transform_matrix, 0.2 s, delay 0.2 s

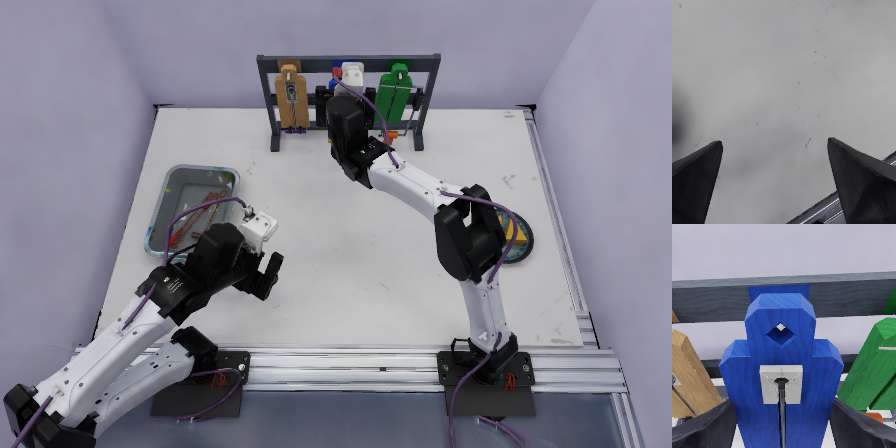R 540 -3 231, 99 -1 -15, -2 -100 -3, 72. L 181 178 137, 59 -38 -71, -54 -84 0, 85. Camera -148 8 966, 46 1 -89, 0 -100 -1
right matrix: 0.150 -0.016 0.989 0.540 -0.031 -0.999 -0.011 -0.003 0.988 -0.029 -0.151 0.231; gripper: 0.072
left matrix: 0.601 -0.538 0.591 0.181 -0.385 -0.843 -0.376 0.178 0.700 -0.002 -0.714 0.137; gripper: 0.085

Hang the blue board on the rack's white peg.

right matrix: 0.169 -0.031 0.985 0.552 -0.015 -0.999 -0.029 -0.002 0.986 -0.010 -0.169 0.209; gripper: 0.031
left matrix: 0.602 -0.538 0.590 0.181 -0.386 -0.843 -0.375 0.178 0.699 -0.002 -0.715 0.137; gripper: 0.086
